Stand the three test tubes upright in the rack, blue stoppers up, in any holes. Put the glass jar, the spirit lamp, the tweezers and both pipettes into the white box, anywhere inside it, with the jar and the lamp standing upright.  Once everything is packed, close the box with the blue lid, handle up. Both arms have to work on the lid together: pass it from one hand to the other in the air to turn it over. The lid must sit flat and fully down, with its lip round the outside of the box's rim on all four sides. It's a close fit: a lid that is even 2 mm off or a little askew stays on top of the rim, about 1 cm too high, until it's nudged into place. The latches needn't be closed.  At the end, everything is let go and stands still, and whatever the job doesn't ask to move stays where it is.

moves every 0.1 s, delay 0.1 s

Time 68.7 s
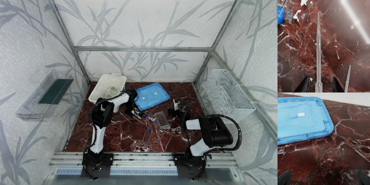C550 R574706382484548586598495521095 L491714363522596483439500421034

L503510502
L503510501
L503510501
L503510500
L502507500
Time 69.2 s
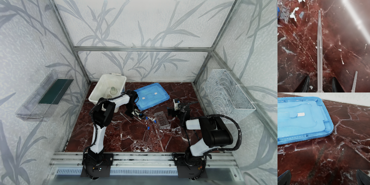C550 R574706382484548586598495521095 L492718363522596483439501421034

L502504500
L501502500
L501502500
L501502500
L501502500
L501502500
L501502500
L501502499
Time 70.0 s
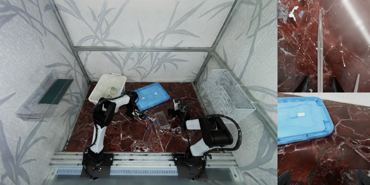C550 R574706382484548586598495521095 L492719363522596484440500420034

L500502499
hold
L500502499
L500502499
L500502499
L500502499499500501467
L500502499499500501467
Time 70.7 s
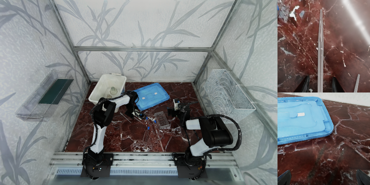C550 R574706382484548586598495521095 L492719363523596483440500420024

L500502499500500501487
L499499500
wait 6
L497482502
L495466504
L493453508502494500496
L493444513505489499496
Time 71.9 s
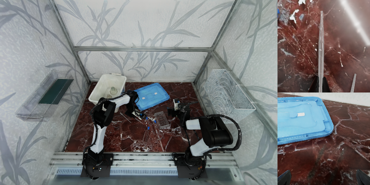C550 R574706382484548586598495521095 L492717362522596482440499420005

L492441514507482498496
L491439517509478497496
L490442520510474497496
L490445522510473497496
L491448523511472497496
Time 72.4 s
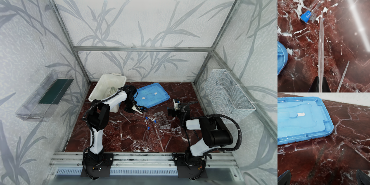C550 R574706382484548586598495521095 L492702365527596492458504409005

L491448524511471497496
L491447524512471497496
L491445526513470496496
L490444526513470496496
L490443527514470496496
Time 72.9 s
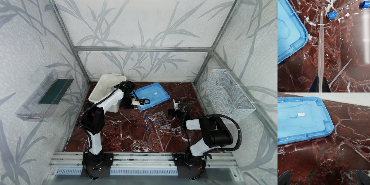C550 R574706382484548586598495521095 L490690370528596507488511401005

L489443527514470496496
L489443525514470496496
L488442523514470496496
L488441523514470496496
L484443523513470495496
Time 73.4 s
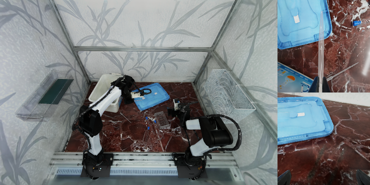C550 R574706382484548586598495521095 L488677377525594525522520404005

L482445521513471495496
L474452520510472494496
L466457520508472493496
L458463520505473492496
L450468520503474491496
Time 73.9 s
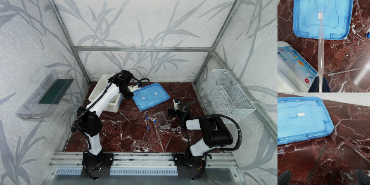C550 R574706382484548586598495521095 L483667383519591536550522416005

L461472515503481493496
L464477513501485492496
L465481512500487490496
L464485513499488490496
L458493515497487490496
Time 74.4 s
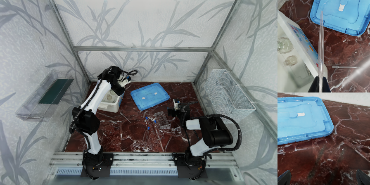C550 R574706382484548586598495521095 L466664387517592536570514430006

L460498515496488490496
L467499513497491491496
L469503512497492492496
L471507513498492492496
L478503512500494494496
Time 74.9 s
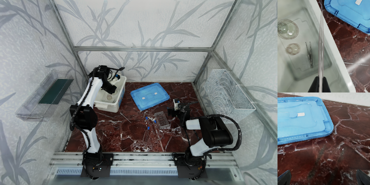C550 R574706382484548586598495521095 L451669391520594528581500442006

L481511512500495495496
L485519511500496497496
L487520511500497497496
L489527513500497499496
L490529515502498500496
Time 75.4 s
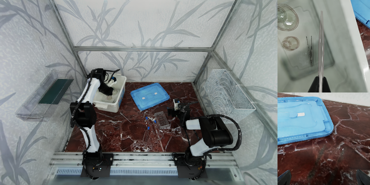C550 R574706382484548586598495521095 L445679392523595522585492447006

L493529514503499501496
L493532516503499501496
L493533518503499502496
L493531518504499503496
L492532516503499503496
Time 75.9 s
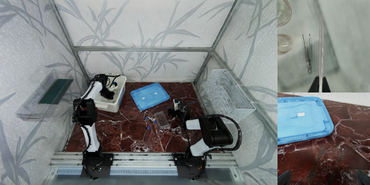C550 R574706382484548586598495521095 L445695393523596516585489448006

L491530516504499504496
L491527516504498504496
L491518515505499504496
L491513515505499503496
L492510514505499503496
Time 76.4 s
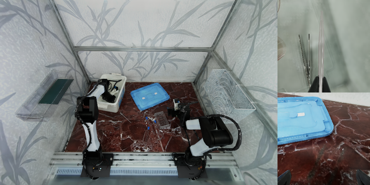C550 R574706382484548586598495521095 L444708394521597514585489449006

L492511513504499503496
L492511510503499503496
L492509510503499503496
L492506509504499503496
L493505510504499503496
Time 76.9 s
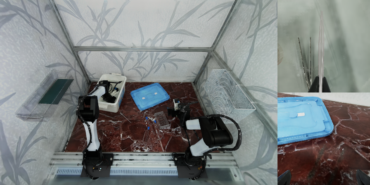C550 R574706382484548586598495521095 L444713395520597514585489449006

L493506509504499503496
L493506509504499502496
L494504508504499502496
L494500509504499502496
L494498510504499502496
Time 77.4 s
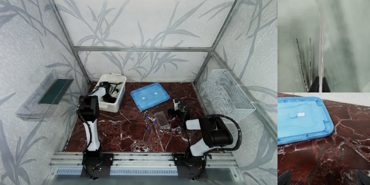C550 R574706382484548586598495521095 L443716395520597514586490449006

L494497509504499502496
L494497509503499502496
L494497508503499502496
L494497508503499502496
L494496508503499502496
L493496508503499502496
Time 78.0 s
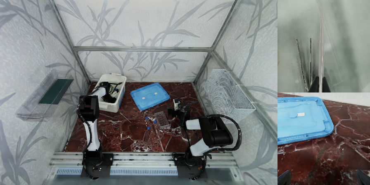C550 R574706382484548586598495521095 L443716395520597514586490449006

L494496508503499502496
L494496508503499502496
L494496508503499502496
L494496508503499502496
L494496508503499502522
L494495508503499502522
L495496508503499502516
L496495508503500501500
L497495508503500501500
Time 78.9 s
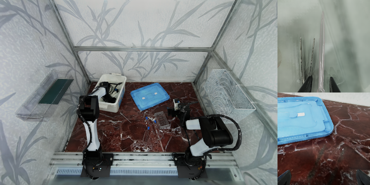C550 R574706382484548586598495521095 L443716395518597514586491449026

L498495507503500500500
L498495507
L498495507
L498495506
L499495506
L499496506
L499495506
L498495506
L498495506
L499495506
L499495506
L499495506
L499476505503500500500
L499457504504500499500
L499435501505500498500
L500419496507500497500
L501406491508500496500
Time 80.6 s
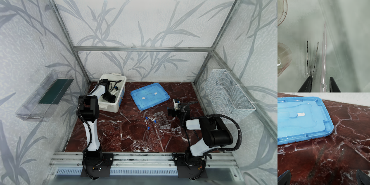C550 R574706382484548586598495521095 L443709398518597517586493449026

L501426490507500496500
L502430487505500495500
L505437481503498495500
L509430478504496494500
L514430472505492495500
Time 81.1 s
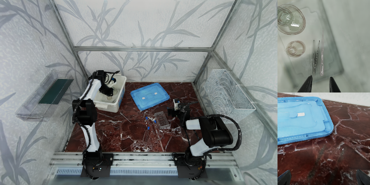C550 R574706382484548586598495521095 L443684397520595525586495450026

L519432467506489495500
L524445463505485496500
L527456462503483498500
L519472468501484499500
L516482467500481500500
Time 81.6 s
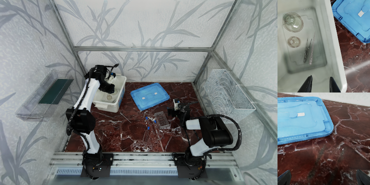C550 R574706382484548586598495521095 L451663387520592535592495461026

L516488465500478501500
L515488467500479501500
L518486468503476501500
L516489468503472501500
L508494475502477502500
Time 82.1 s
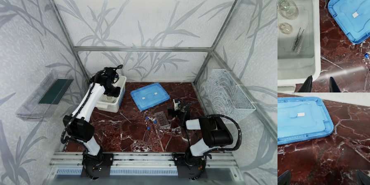C550 R574706382484548586598495521095 L462660375512592536598495480026

L508500477503476501500
L507506478503473502500
L509517478503469502500
L513522483505468502500
L503515492506474501500
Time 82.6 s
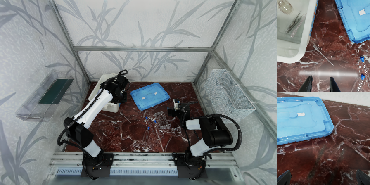C550 R574706382484548586598495521095 L470665365499594535600498506026

L500517498507474501500
L501522500507474501500
L501523499506478502500
L505530498504478502500
L506534499505476502500
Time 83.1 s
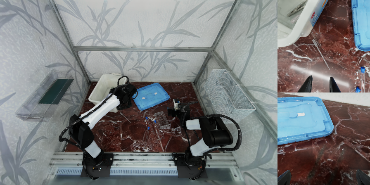C550 R574706382484548586598495521095 L474675361488593536594499533026

L504529499504479502500
L505532497504478503500
L504531498505477503500
L502529497504479503500
L501528496503481503500
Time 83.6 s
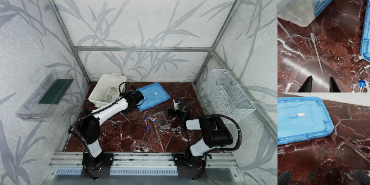C550 R574706382484548586598495521095 L479688360479592533584500555026

L499523497504482503500
L499520496503484504500
L497518495502487504500
L495512496502490504500
L493508497502493504500
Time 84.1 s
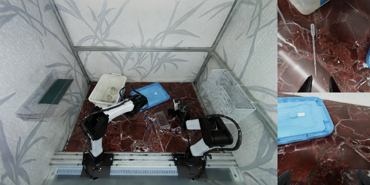C550 R574706382484548586598495521095 L483698359474592529572499569026

L492508497502495504500
L492510496501497505500
L491511496500498505500
L492512496500498506500
L492511496500498505500
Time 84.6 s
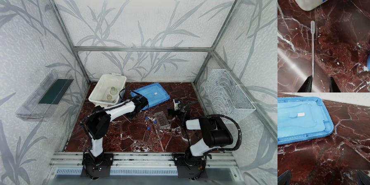C550 R574706382484548586598495521095 L483701359473592529568497573026

L491508496500499505500
L491505496500499505500
L491502496500500505500
L491502496500500505500
L490502496500500506500
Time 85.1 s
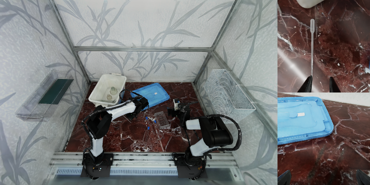C550 R574706382484548586598495521095 L484703359473592529567496574026

L490502496500500506500
L490502495500500506500
L490502495499500506500
L490502496499500506500
L490502496499500506500
L490501496499500505500
L490500496500500505500
L490500496500500505500
L486511494499500505505
L481523493499500505505
L478529496499500505500
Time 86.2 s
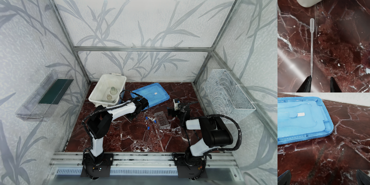C550 R574706382484548586598495521095 L483705359472592529567497574029

L480526501500500504500
L485518507502501503500
L486516507501501504500
L486514505500502504500
L485513504500502505500
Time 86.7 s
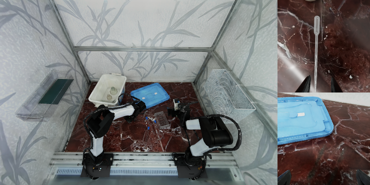C550 R574706382484548586598495521095 L480714359472592529567497575030

L485511503500501505500
L486509501499501505500
L486508501499501505500
L485509500499501506500
L484510499499501506500
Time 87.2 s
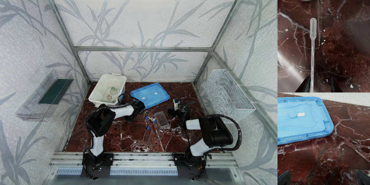C550 R574706382484548586598495521095 L479717361472591529567496575030

L485508498499502506500
L486505497499502506500
L487502498499501505500
L488501498499501505500
L487501497499501506500
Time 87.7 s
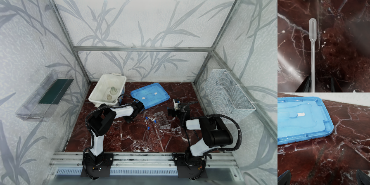C550 R574706382484548586598495521095 L478719362473591530567496574030

L488502496499501506500
L488502496499501506500
L487501496499501506500
L487502496499501506500
L487502496498501506500
L487501496498501506500
L487501496498501506500
L487501496498501506500
L487501496498501506500
L487501496498501506500
L488501495498500506500
L490502495499500505500
L494501496499500503500
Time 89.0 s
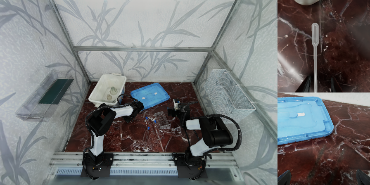C550 R574706382484548586598495521095 L477719362471591530567498574030

L496501497
L497500498
L497500498
L497500498499500501470
L497500498499500501470
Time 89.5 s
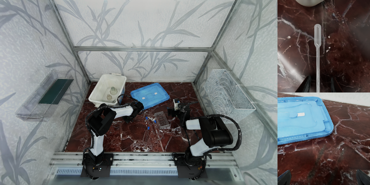C550 R574706382484548586598495521095 L476719362469590529568499574021

L497500498499500501489
L498501497
L498500497
L498500498
L498500498
L498500498
L498501498
L499500498
L499500498
L499500498
L499500498
L499500498
hold
L505485494
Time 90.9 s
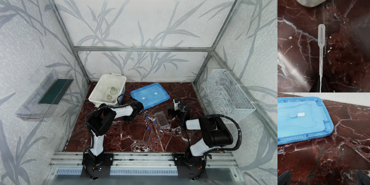C550 R574706382484548586598495521095 L475719361469590529568500574003

L511470489
L514454490502504498499
L517439494506509495499
L513431497507514493499
L510430498507518493499
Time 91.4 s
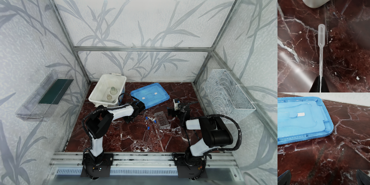C550 R574706382484548586598495521095 L477709357469590530571501570003

L509434499507522493499
L509438499507525493499
L511439499506527492499
L513439499506528491499
L515438499506529490499
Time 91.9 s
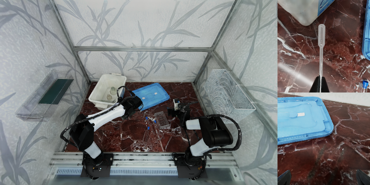C550 R574706382484548586598495521095 L477687356483589543587492550003

L515437499506530490499
L514437499507529490499
L514437499507529490499
L510442501506529490499
L506446504506529491499
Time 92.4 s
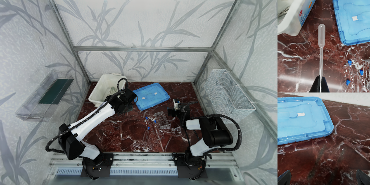C550 R574706382484548586598495521095 L479668356504587549597484520003

L499455510505529492499
L495462514505529494499
L490471521505528495499
L488478525505527496499
L495484523504524496499
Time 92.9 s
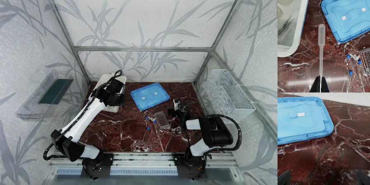C550 R574706382484548586598495521095 L470658361517587546598483496003

L495490525504522497499
L493491527505521498499
L488492531506520498499
L493488526507516497499
L494489527507516497499
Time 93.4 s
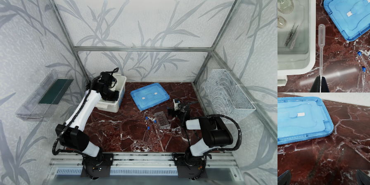C550 R574706382484548586598495521095 L460661370521590538597486480003

L491489529507517498499
L486490535507517498499
L490490529507514498499
L491493528507514498499
L490494529507515498499
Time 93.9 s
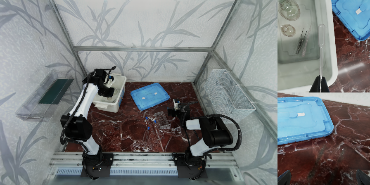C550 R574706382484548586598495521095 L450665380522592534594489469003

L488495533507515498499
L485502535506514499499
L488508534506514499499
L495504528507513498499
L499509527507511498499
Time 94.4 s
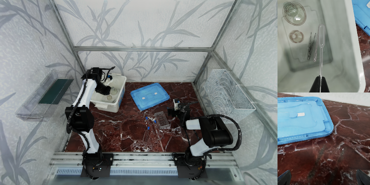C550 R574706382484548586598495521095 L442672389522594528590492457003

L501513528508510498499
L503510529509508497499
L505518528509506497499
L508525525508505496499
L509527523508504496499
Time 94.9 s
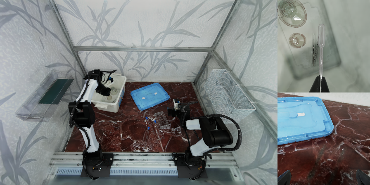C550 R574706382484548586598495521095 L440682393521595524587493450003

L511530525508503496499
L512531527509502497499
L512528526509502497499
L513529527509502497499
L514527526509501497499
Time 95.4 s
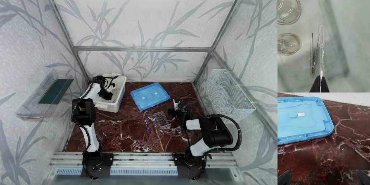C550 R574706382484548586598495521095 L440698395522595521586491450003

L513524525509501497499
L511514523509501497499
L510510523509500497499
L509507521509500497499
L510508519508500497499
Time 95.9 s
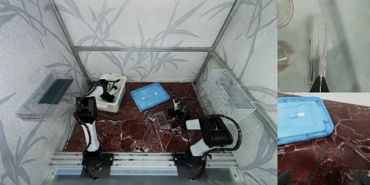C550 R574706382484548586598495521095 L442709397521595522585493449003

L510508517507500497499
L510506517507500497499
L509504516507500497499
L509504516506500496499
L508504515506500496499
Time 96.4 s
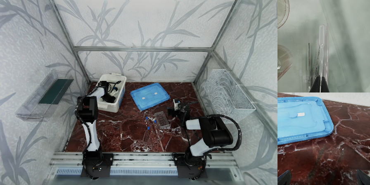C550 R574706382484548586598495521095 L442714398521595522585494448003

L508504515506500496499
L508501514506500496499
L508497514507500496499
L508496514507500496499
L508495513506500496499
